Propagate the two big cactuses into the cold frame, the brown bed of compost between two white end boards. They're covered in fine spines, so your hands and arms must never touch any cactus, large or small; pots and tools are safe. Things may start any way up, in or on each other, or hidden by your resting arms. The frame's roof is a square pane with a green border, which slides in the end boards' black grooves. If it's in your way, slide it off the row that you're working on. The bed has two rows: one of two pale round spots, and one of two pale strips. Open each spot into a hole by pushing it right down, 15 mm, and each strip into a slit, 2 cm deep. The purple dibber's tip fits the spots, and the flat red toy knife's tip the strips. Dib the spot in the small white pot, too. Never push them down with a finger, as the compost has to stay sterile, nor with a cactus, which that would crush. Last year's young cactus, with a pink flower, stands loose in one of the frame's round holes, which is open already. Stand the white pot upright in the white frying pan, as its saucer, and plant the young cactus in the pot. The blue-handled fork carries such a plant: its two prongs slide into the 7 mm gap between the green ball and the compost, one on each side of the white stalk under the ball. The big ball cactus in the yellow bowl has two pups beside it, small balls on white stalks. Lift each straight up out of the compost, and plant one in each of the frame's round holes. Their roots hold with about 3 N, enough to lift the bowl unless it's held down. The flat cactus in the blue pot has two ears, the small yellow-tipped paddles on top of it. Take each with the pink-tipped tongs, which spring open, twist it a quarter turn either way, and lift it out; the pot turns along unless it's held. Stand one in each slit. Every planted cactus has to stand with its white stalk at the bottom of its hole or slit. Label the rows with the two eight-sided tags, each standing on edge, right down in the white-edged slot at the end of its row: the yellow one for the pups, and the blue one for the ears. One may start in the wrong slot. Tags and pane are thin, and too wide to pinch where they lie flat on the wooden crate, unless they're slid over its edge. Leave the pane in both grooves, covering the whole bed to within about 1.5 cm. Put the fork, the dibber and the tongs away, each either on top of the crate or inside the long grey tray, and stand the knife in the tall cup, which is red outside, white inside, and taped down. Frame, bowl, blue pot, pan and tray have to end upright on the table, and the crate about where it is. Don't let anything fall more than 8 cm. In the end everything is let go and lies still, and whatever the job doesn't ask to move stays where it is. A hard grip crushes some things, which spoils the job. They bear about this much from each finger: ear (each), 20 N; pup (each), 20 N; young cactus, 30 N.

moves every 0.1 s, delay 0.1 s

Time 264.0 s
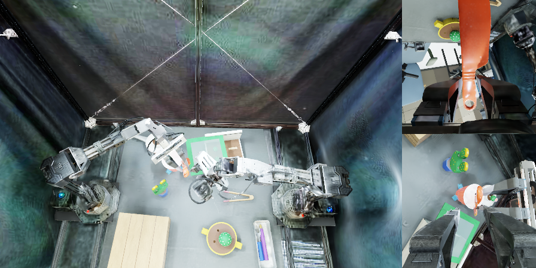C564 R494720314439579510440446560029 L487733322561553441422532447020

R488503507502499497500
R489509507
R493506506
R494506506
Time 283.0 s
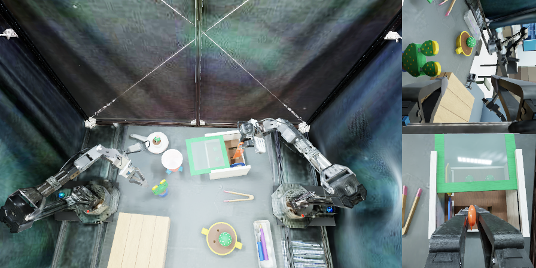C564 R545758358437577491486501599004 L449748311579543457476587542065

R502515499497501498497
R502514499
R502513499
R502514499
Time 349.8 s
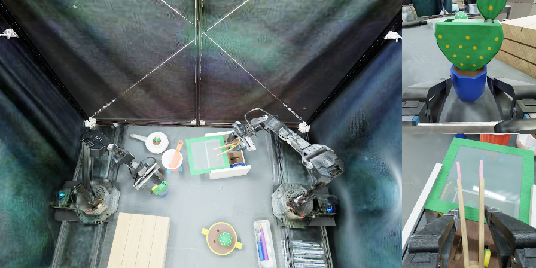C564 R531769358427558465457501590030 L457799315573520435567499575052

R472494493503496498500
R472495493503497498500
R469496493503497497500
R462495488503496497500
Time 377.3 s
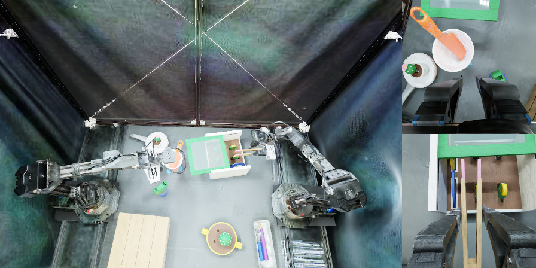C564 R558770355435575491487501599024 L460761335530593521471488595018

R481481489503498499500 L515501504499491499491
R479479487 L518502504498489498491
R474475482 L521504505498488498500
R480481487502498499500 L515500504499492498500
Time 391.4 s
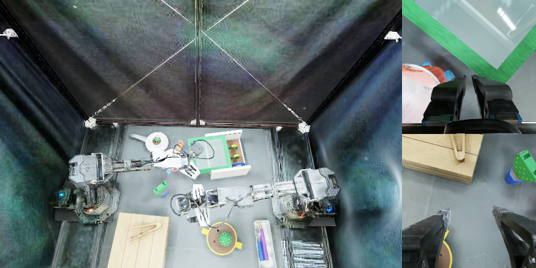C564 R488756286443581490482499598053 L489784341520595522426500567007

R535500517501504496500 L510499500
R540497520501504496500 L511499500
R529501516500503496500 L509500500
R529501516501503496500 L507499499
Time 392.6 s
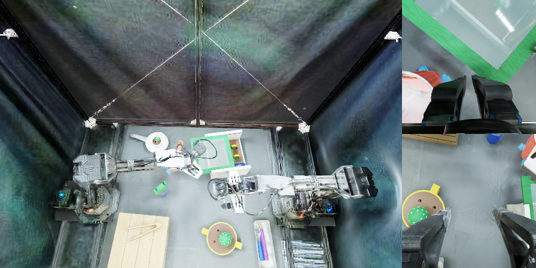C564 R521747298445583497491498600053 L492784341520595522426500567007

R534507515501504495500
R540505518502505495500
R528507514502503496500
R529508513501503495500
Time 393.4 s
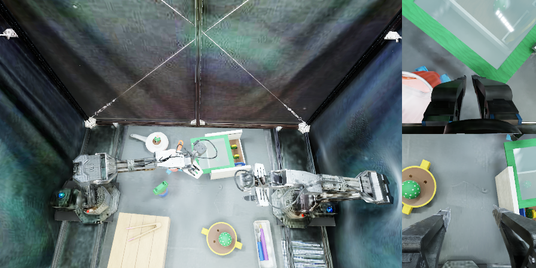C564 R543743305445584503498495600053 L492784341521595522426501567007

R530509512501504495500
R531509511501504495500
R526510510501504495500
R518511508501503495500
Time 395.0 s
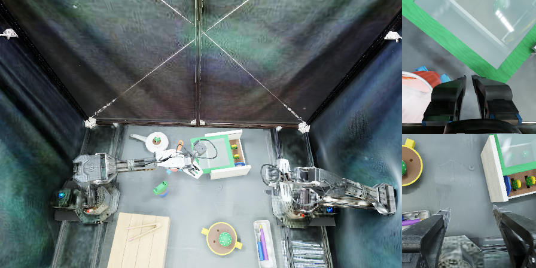C564 R563741311445583511505490599053 L492784341521595522426501567007

R500512502499501495500
R499509502499500496500
R499506502500500497500
R500504501
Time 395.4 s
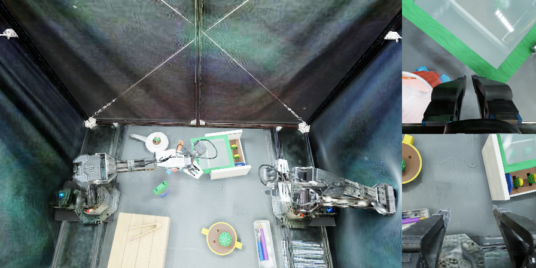C564 R563743311448585511505491599053 L492784341521595522426501567007

hold
hold
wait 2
L496501505500499500500
L493501509500498500500
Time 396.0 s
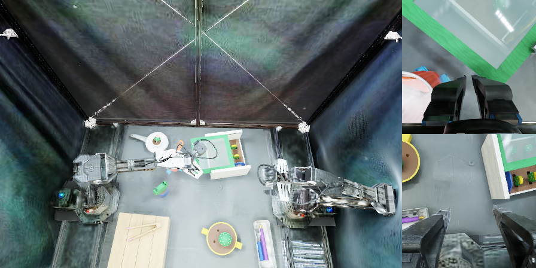C564 R563744312449585511506490599053 L492784341521595522426501567007

L492500517500496500500
L490500524500494501500
L494501525500494502500
L500501521501495502500
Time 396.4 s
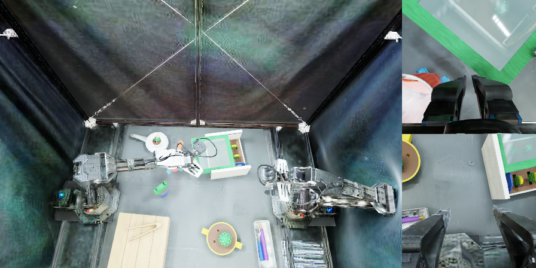C564 R563744312449585511505490599053 L493783343521595522424502565007

L507501515501497502500
L511501513
L515502513
L518501512
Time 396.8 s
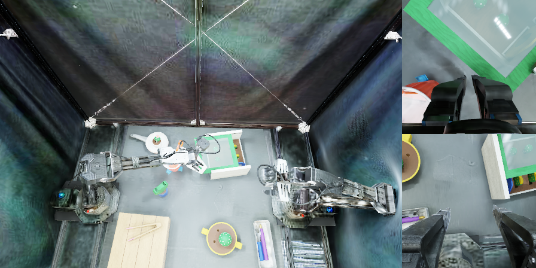C564 R563744312449585511505490599053 L497783346521595523423501564007

L511501511
L509501509
L509501509
L510501509
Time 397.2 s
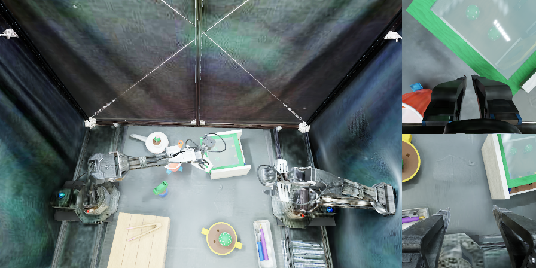C564 R563744312449585511505490599053 L503784348520595523423501563007

L506501508
L504500507
L503499507
L504500507
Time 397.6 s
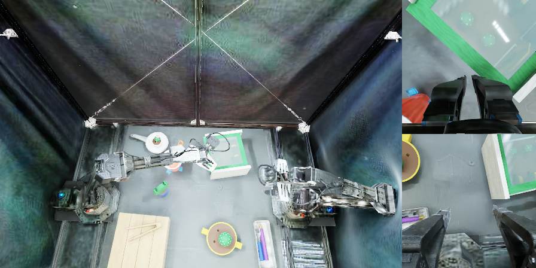C564 R563744312449585511505490599053 L507784349520595523422501563007

L503500507
L504500507
L502500507
L499500506
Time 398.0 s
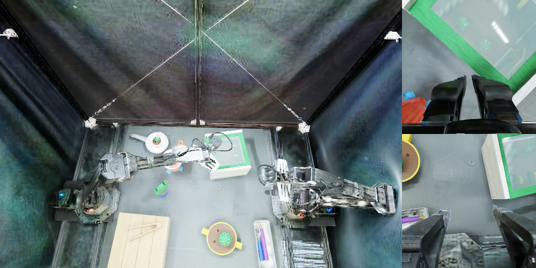C564 R563744312449585511505490599053 L510784349520595523422501563007

L497499506
L496499506
L495499506
L496500506
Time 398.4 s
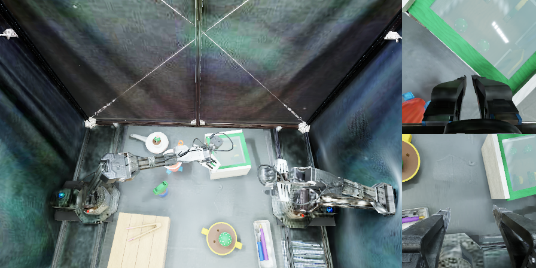C564 R563744312449585511505490599053 L511784349520595523423501563007

L497499506
L498499505
L498500504
L499500503
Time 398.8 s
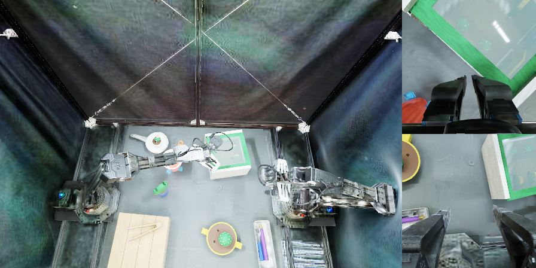C564 R563744312449585511505490599053 L510784350519595523422500563007

hold
hold
hold
L496488500
L491475499
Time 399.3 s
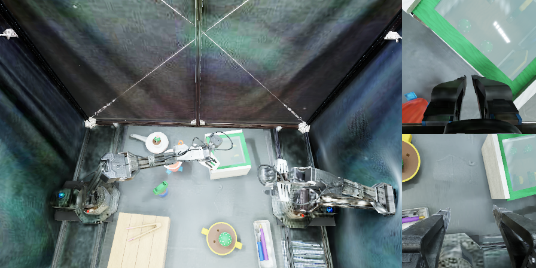C564 R563744312449585511505490599053 L510784350519595523422500563007

L479463493499500498500
L469455486498501496500
L462463484498501496500
L461475482497501497500
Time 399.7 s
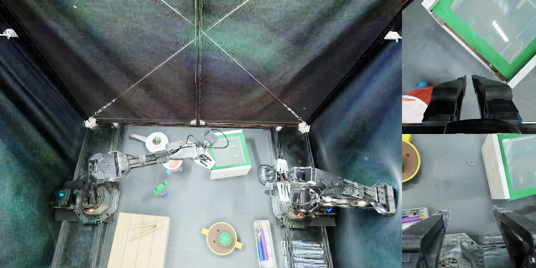C564 R563744312449585511505490599053 L503773348521595522423502563007

L462482483497501498500
L473490488
L475491488498500499506
L471491487498501498506
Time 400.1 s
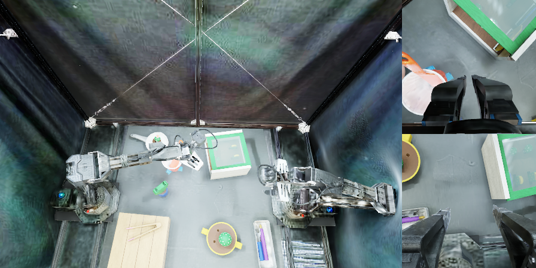C564 R563744312449585511505490599053 L492766343524595520423506564008

L474492489498500498517
L481495491499500499514
L485499493499500500521
L486499493499500500515
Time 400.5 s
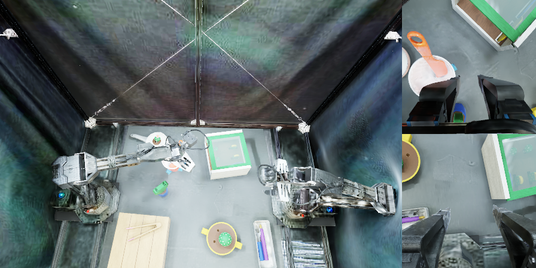C564 R563744312449585511505490599053 L485762340526595519424508564028

L479497489498501499518
L472494486498501498511
L465492484498501498505
L463492483498501497500
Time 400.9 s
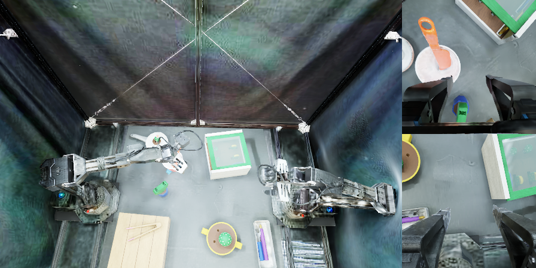C564 R563744312449585511505490599053 L477759337529594518424511564049

L462493482497501497500
L474499486
L473499487498501499500
L468500485498502499500
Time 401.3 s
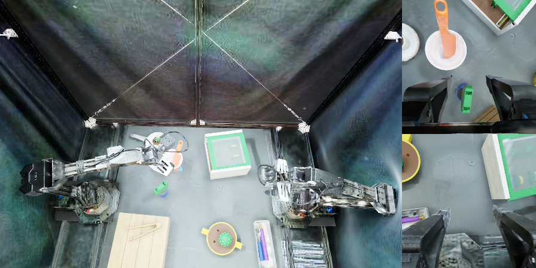C564 R563744312449585511505490599053 L466754333535592517426516565049

L463497483498502498500
L474501488
L474503487498501500500
L469502485497501500500
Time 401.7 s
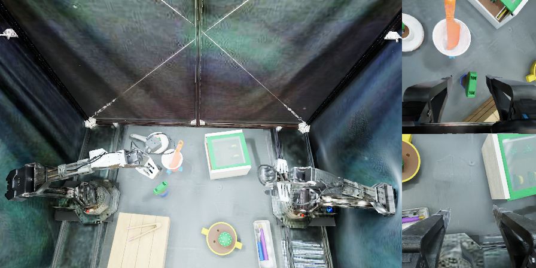C564 R563744312449585511505490599053 L456750328540590516427521566049

L463501483497502499500
L475504487
L475505488498501500500
L473505487498501500500
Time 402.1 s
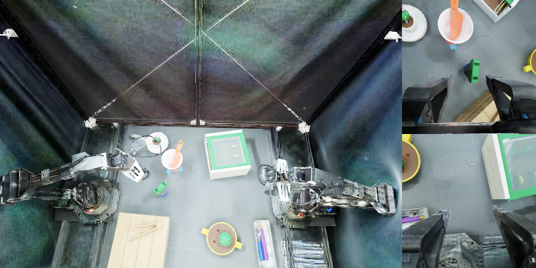C564 R563744312449585511505490599053 L446746324544589514429525566049

L472504486498501499500
L477505488
L484508491498501502500
L488510492498502502500
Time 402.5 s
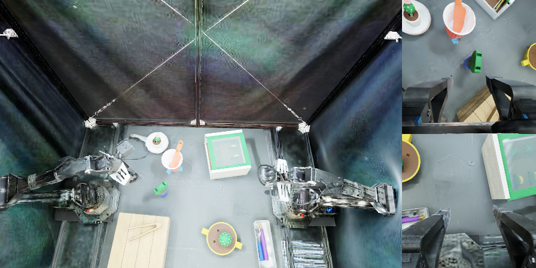C564 R563744312449585511505490599053 L436744321549586514431528566049

L490510492497501502500
L491509492497501502500
L492510494498501503500
L493510495498501503500
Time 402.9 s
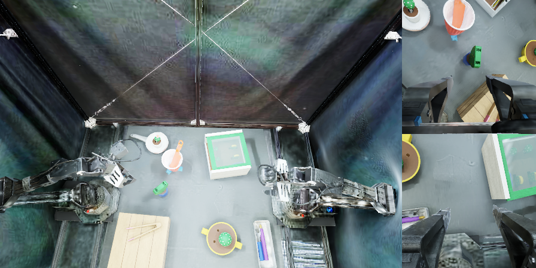C564 R563744312449585511505490599053 L432743319551585513432531567049

L494509495498501503500
L494509495498501503500
L495510496498501503500
L497511497498501504500
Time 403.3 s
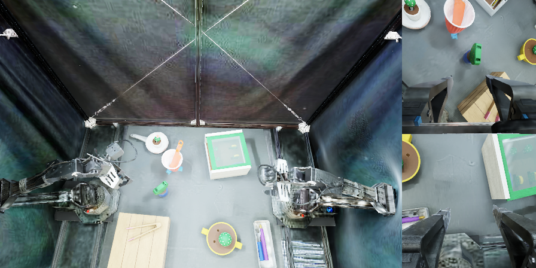C564 R563744312449585511505490599053 L430743317553584512433532567049

L500511498499501505500
L501512499499500505500
L502510499499500504500
L502511498498501504500
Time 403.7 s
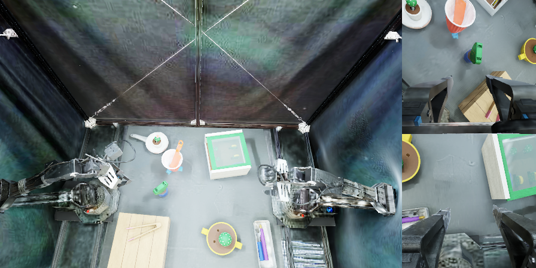C564 R563744312449585511505490599053 L429743317553584513433532567049

L502511498498501504500
L502509499498501504500
L502506500
L501503500
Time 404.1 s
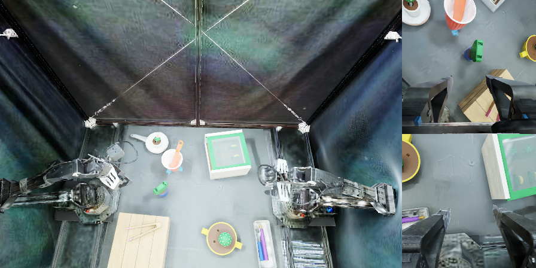C564 R563744312449585511505490599053 L429745317551586511433531567049

L500502500
hold
hold
hold
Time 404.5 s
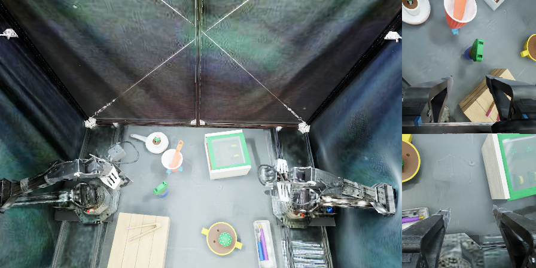C564 R563744312449585511505490599053 L429745317550586510433531567049

hold
hold
hold
hold
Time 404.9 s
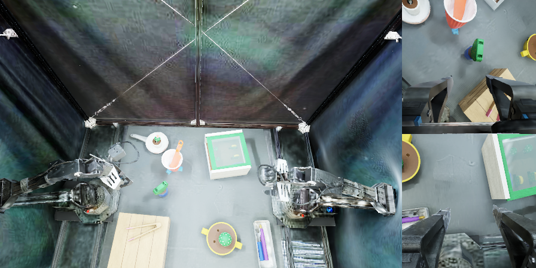C564 R563744312449585511505490599053 L429745317550586510432531567049

hold
hold
hold
hold
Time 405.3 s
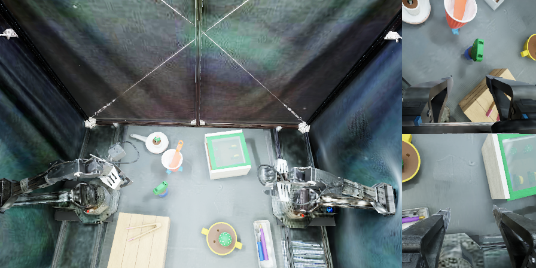C564 R563744312449585511505490599053 L429745317550586510432531567049

hold
hold
hold
hold
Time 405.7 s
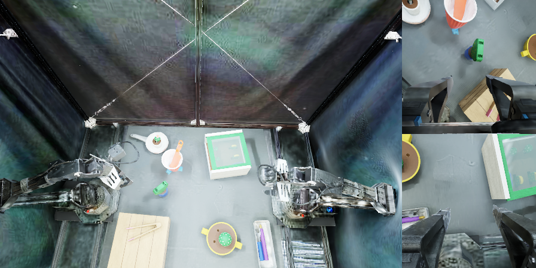C564 R563744312449585511505490599053 L429745317550586510432531567049

done
